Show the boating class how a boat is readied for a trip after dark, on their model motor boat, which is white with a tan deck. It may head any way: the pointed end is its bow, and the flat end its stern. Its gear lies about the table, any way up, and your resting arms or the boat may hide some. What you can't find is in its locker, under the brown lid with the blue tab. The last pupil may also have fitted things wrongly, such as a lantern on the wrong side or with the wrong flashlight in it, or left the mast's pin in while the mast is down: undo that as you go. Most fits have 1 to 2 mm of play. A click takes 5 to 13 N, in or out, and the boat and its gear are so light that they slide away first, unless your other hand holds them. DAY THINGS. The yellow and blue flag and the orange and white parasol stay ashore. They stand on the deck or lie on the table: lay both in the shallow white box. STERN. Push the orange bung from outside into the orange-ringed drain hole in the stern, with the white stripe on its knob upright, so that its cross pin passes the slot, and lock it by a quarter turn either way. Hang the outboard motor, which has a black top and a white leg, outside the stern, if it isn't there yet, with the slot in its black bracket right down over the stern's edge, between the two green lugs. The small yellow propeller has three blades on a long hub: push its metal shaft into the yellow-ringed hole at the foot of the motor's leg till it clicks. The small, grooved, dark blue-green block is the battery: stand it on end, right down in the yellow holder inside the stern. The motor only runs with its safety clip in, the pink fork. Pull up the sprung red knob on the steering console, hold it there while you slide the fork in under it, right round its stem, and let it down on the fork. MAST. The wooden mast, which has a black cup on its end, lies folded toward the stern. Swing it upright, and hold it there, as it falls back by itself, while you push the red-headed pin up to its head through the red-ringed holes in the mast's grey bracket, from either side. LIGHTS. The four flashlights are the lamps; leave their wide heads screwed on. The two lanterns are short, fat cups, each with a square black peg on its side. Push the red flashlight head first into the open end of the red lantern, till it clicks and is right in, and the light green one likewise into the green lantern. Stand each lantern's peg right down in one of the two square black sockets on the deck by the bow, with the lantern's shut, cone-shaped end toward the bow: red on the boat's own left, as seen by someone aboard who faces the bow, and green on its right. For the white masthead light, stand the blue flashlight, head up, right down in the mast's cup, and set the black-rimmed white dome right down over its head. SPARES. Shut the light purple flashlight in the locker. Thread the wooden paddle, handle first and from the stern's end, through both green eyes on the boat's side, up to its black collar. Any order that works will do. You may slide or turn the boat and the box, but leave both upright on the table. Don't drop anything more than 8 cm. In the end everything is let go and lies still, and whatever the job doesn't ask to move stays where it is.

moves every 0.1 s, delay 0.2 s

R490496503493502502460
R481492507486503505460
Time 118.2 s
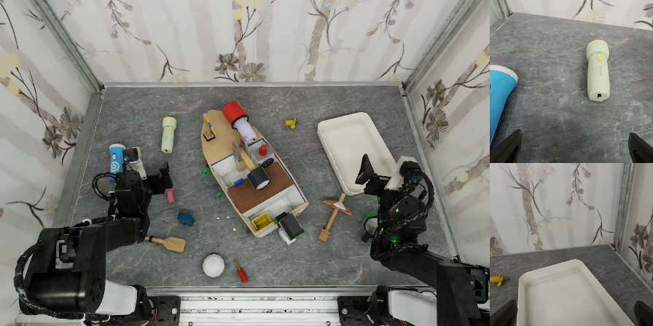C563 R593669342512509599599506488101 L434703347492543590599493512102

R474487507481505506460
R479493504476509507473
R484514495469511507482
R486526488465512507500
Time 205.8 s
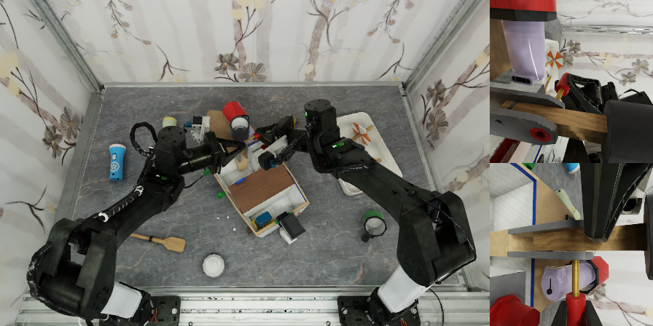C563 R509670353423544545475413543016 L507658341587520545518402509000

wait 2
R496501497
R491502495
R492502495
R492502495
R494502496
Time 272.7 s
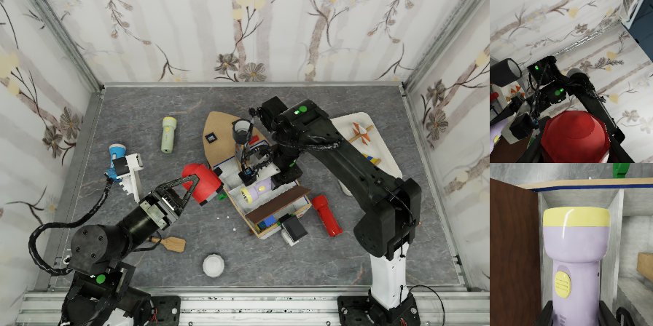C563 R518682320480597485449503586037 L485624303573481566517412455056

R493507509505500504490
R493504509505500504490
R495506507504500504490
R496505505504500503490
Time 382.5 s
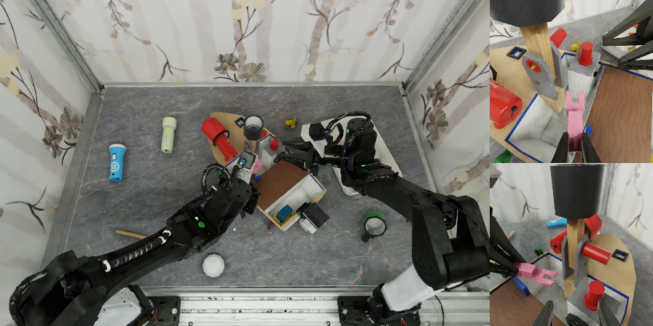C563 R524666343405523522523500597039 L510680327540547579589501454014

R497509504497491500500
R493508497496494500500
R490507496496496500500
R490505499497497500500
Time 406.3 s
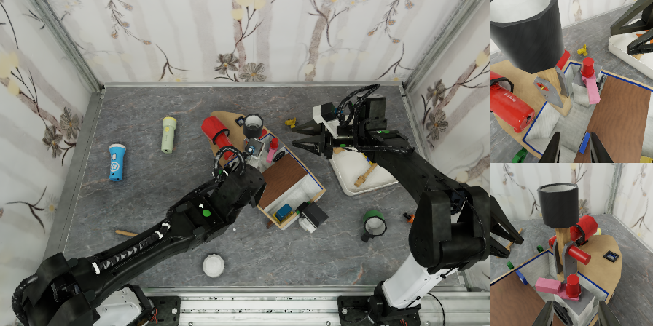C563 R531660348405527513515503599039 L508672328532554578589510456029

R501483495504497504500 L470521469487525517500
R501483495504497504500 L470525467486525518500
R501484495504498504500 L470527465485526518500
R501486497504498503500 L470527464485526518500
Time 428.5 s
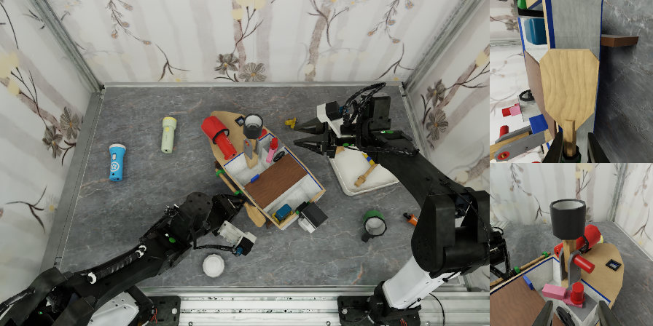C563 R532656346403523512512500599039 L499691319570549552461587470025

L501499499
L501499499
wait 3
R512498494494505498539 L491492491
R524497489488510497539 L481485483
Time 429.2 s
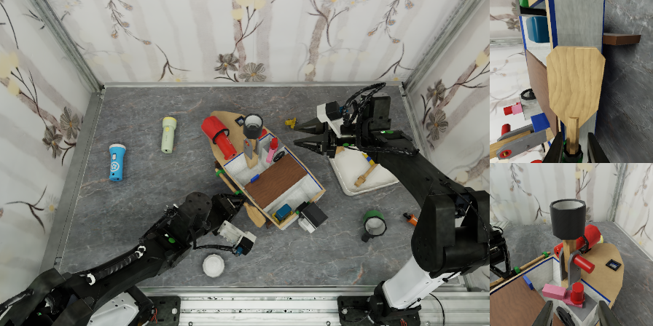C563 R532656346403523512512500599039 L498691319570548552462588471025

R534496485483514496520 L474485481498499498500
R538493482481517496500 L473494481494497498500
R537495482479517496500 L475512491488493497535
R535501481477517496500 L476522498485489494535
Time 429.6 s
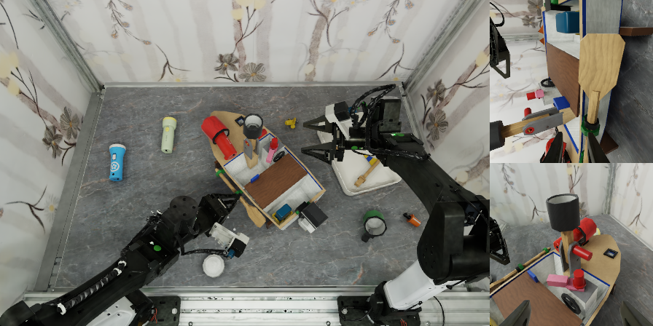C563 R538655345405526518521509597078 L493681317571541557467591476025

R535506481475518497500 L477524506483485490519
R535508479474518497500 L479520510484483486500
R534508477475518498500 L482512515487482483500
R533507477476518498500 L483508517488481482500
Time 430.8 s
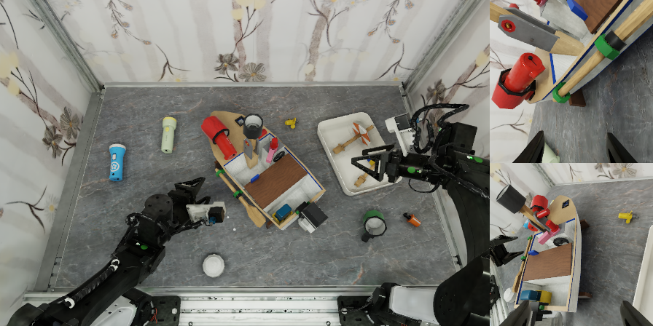C563 R570656334423549542564555553078 L473691326552539576522580444059

R524516471476519502500 L476507521490477482500
R522516471477519502500 L476506522491477482500
R521516471477518502500 L477503523492477482500
R520516471477518503500 L478501524493477482500
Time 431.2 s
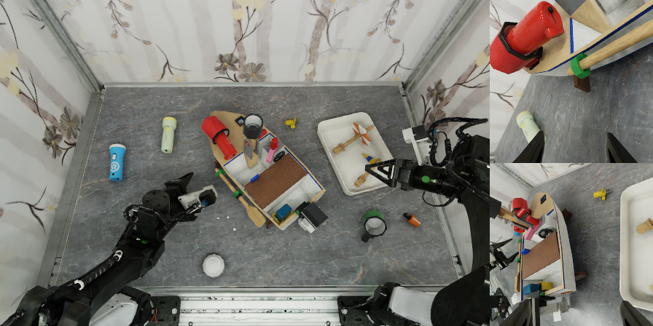C563 R580660330431557545571564528078 L466696330541541582545569443059

R519517471477519503500 L477500525493477482500
R517518470477519503500 L477501524492477482500
R515518470478519503500 L476503524492477483500
R515518470478519503500 L477506522491477483500
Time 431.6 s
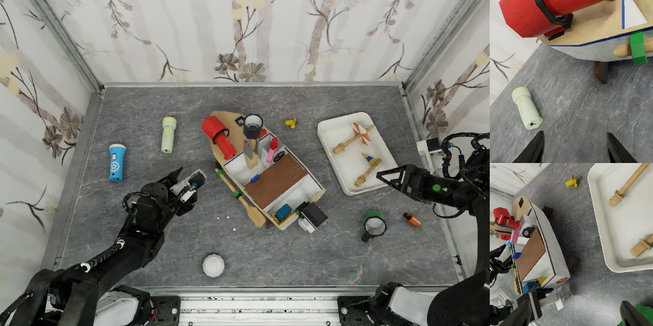C563 R588665324439565546572569498078 L460697336528543586569553451059

R513519471478519504500 L476510520489477483500
R512520471478520504500 L475512519488476483500
R510520471478520504500 L475512519488476483500
R509520471478520504500 L475514518488476483500
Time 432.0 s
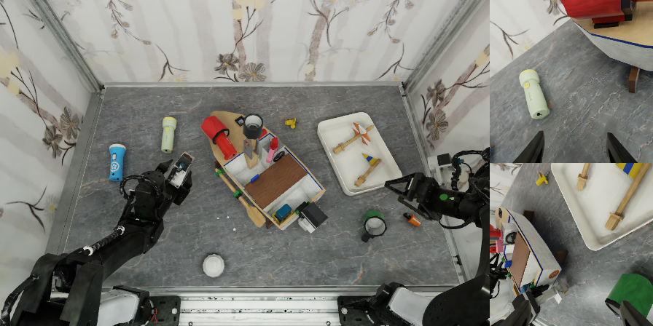C563 R595671318445571544567569472078 L455697343517546587585537464059

R507520472478520504500 L475516516487477484500
R506521473478520504500 L475517515487477484500
R504521473479520504500 L475517515487477484500
R503521474479521504500 L475517515487477484500
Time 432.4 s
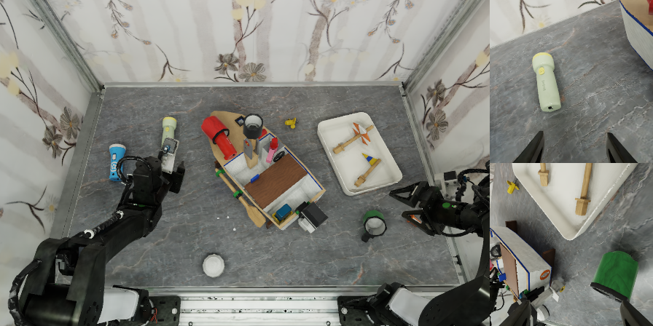C563 R598676313450577540558564450078 L450698349508551586595522478059

R501520476480520504500 L480520516489481487500
R499519480483517504500 L484522515490485490500
R499516484485515503500 L489524512492489493500
R500512488489511501500 L492519507493492496500
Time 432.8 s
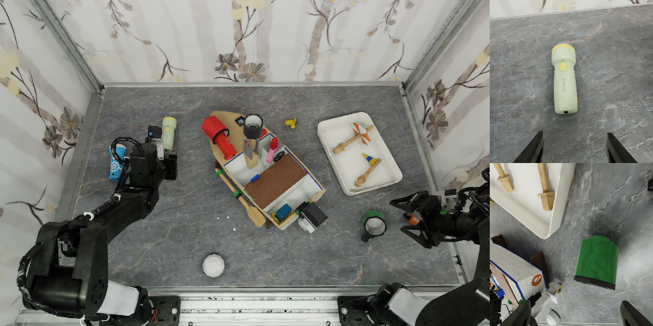C563 R600683307453581534545556430078 L445700355500557582600506495059

R499511492492508500500 L494512503496494498500
R498511494494506499500 L496507501497496499500
R497512495495505499500 L496506501497497500500
R496511496496504499500 L496506501497497501500
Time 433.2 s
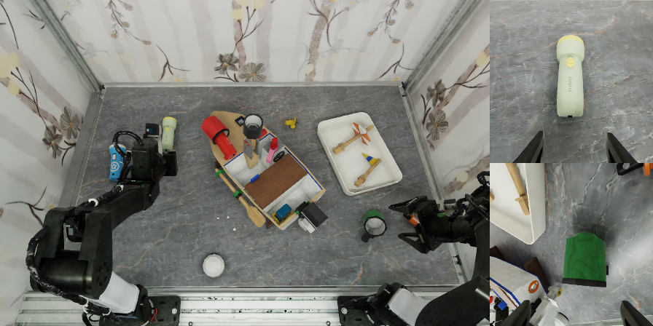C563 R601687305454583531535549421078 L444704358499561579600501501059

R496511497496503499500 L496506501498497501500
R496511497497503499500 L497506500498498501500
R497509496497503499500 L498506498
R498507496497503499500 L499503499
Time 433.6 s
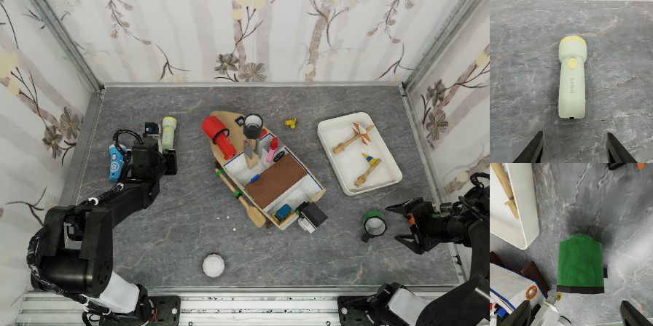C563 R600690305454584530532547418078 L443704358497562579600501503059

R499504496498502499500
R499503496
R498503495
R498503494
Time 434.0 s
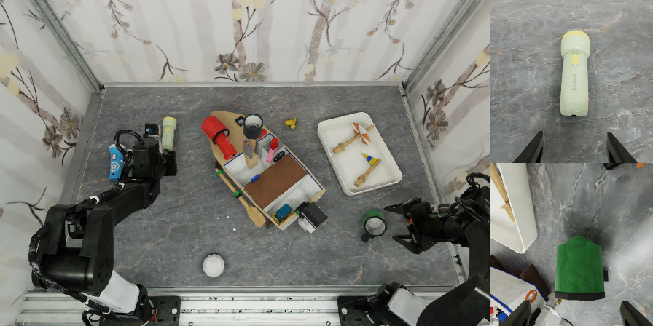C563 R600691305455584530531546417078 L443705358496563578600502504059

R498502495
R499501497
R499501498
R499501498
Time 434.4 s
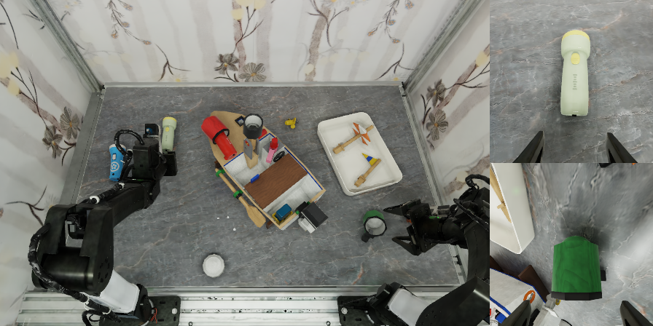C563 R600692304456585530530546416078 L443705358496563578600502504059

hold
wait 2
R495509503 L500506508499500500500
R492516506500500499500 L499511514
R491520508 L499515518498500499500
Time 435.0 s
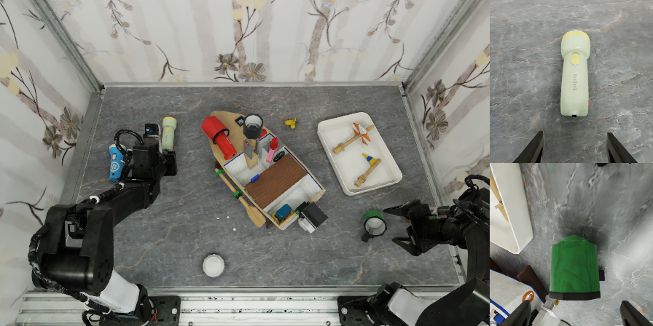C563 R599693304456585529531545416078 L443705358496563578600502504059

R496518511502502498500 L498513515
R502510512503502497500 L499504511
R503508512503502497500 L500501510
R502507512502502498500 L501501510
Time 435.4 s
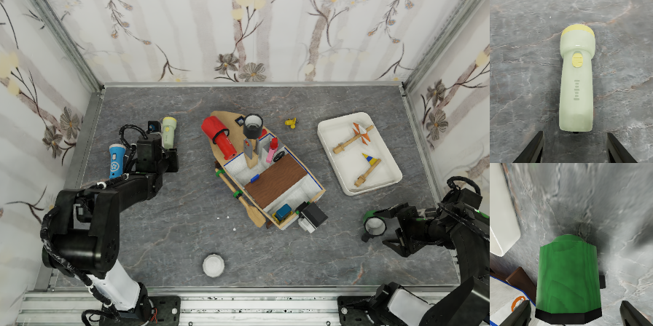C563 R595699304455585527532543416078 L442711362495566575600502504059

R500509509 L501503511
R500510508 L500504510
R500510508 L500503509
R500511508 L500501510
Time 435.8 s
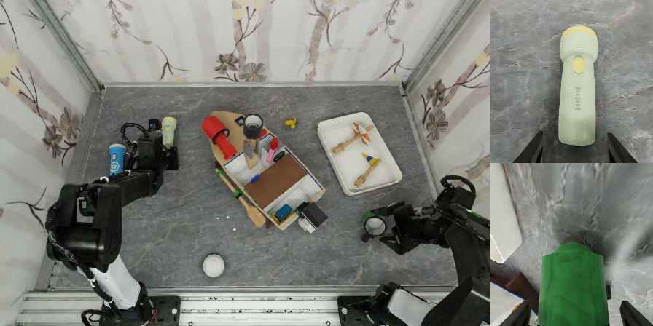C563 R594700306456585528532544416078 L442712365495566575600502505059

R500509508 L500501509
R501507507 L501500507
R502504506 L501499505
R503503505 L501498503
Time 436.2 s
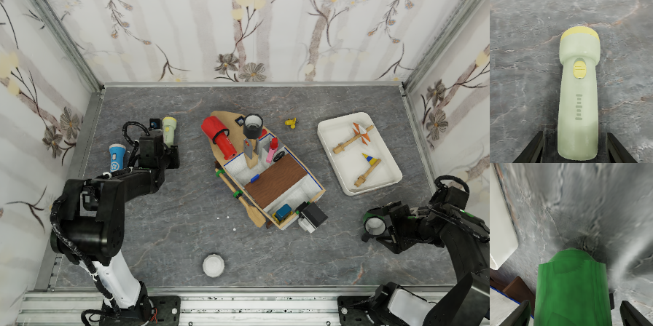C563 R593703307456585528531544416078 L442714367495566575600502505059

R503503503 L501497503
R502503503 L501497503
R502503503 L501497503
R502502502 L501498502
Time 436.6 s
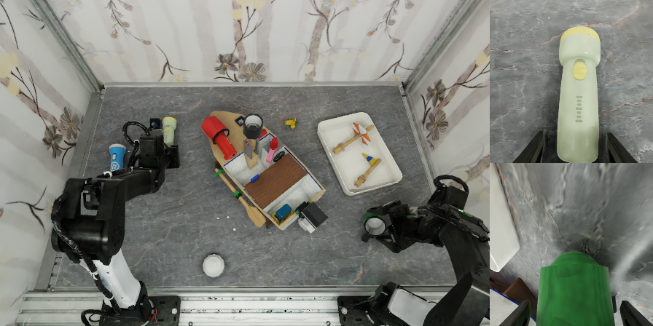C563 R594703308457585529531544416078 L442714367495566575600502505059

R501501501 L501498502
hold
hold
hold
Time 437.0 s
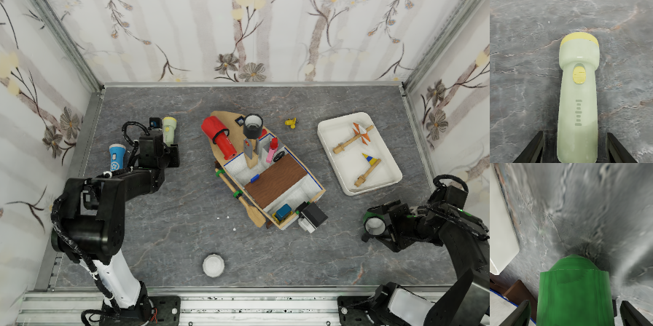C563 R594704308457586529531544416078 L442713368495564576600502505059

hold
hold
R500500500500500500460 L500501500499500501460
R500500500500500500460 L500501500499500501460
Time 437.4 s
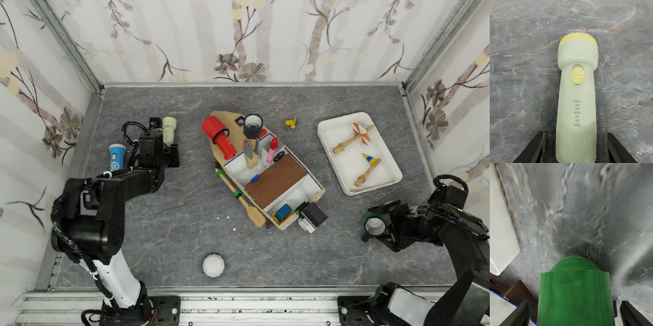C563 R594704308457586529531544416078 L442713368496564576600501504059

R500500500500500500460 L499501499499500501460
R500500499500500500460 L499501498499500501465
R500500500500500500460 L499501498499500501465
R500500499500500500460 L499501498499500501465
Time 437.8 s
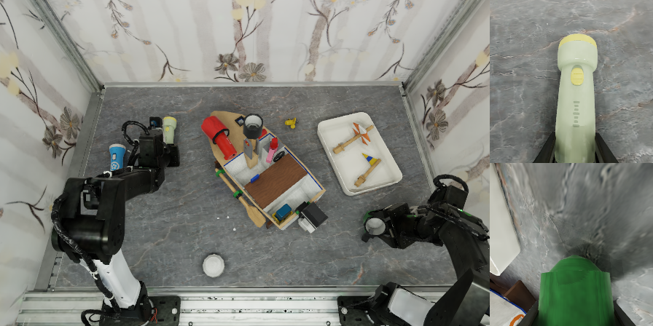C563 R594704308457586529531544416056 L442713368496564577600501504036

L499501498
L500501498
L500501498
L500501498
L500501498
L500501498
L500501498
L500501498
L500501498
L500501498
hold
L500501498
L500501498
R500486500 L501487496499500499490
R500472500500499499490 L501472494
R503461503502497494490 L506462481498502494490
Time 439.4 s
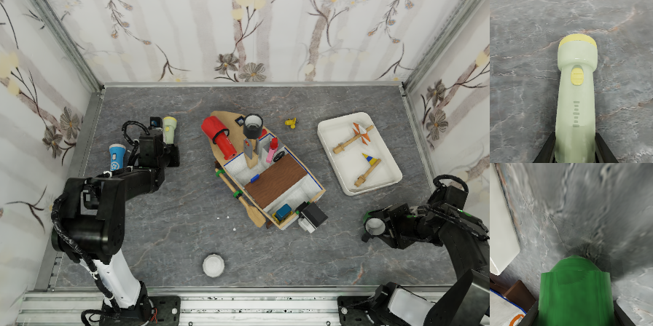C563 R594704308457586529531544416056 L442713368496564576600502504036

R507455508506494488490 L510453473500503490490
R505462509507493486490 L514453469502503486490
R503471508506493485490 L516462466501503485490
R503476510506494485490 L518472465500504484490
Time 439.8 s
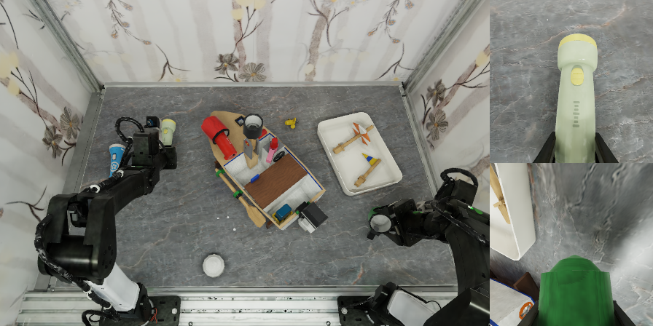C563 R595694309462587530536544418056 L443704360500569573600499502036

R505481510506496489490 L515483476500503487490
R504478515508497489490 L515481477500503486490
R502476518510497488490 L517477477501503485490
R499471523513497486490 L519472470501503484490
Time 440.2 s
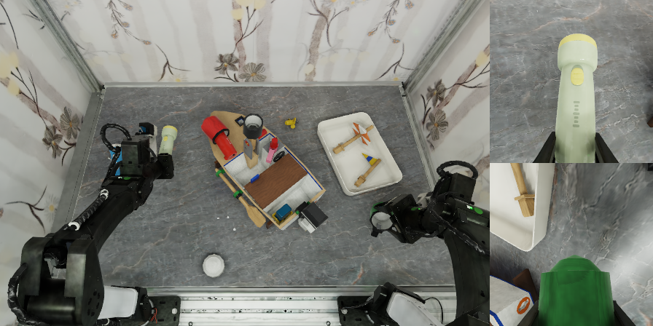C563 R594690309470590531546542422056 L448696348510571570599488498036

R502473522513499489490 L517475479502502487490
R502471525515500490490 L519476479502503486490
R499469528516501490490 L521479477500503485490
R494465531519500489490 L524477469499504483490
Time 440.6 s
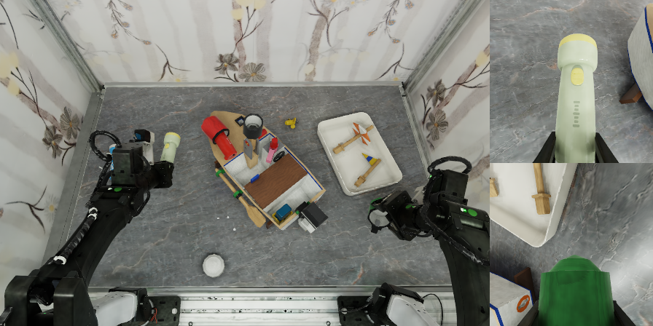C563 R591686311477591534555541427056 L452690338519570568597477496036

R497466529518501491490 L521478478501504486490
R497464530519502493490 L522478478501504485490
R493462531520502493490 L524480475499504484490
R486458534523501493490 L527478468498505483490
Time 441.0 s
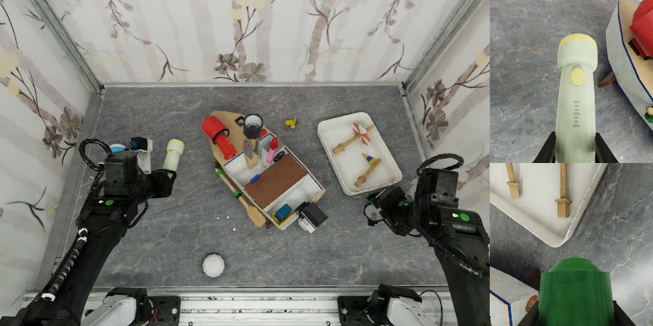C563 R588681314483589542561543433056 L456684329529569566594466495036

R490461530521502495490 L523479477500504486490
R490459530522504497490 L525479477500505485490
R487458529523505498490 L526481475499505484490
R479454530525503499490 L529478469498506482490
